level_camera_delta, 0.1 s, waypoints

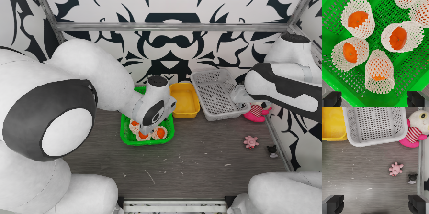R 366 536 431, 1 100 -2, 100 -1 2, 78. L -8 702 447, 0 100 0, 68 -1 73, 78. Camera 858, 0 79 62, 100 -1 0

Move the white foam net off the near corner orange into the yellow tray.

R500500500500500500501 L510512503500498500501
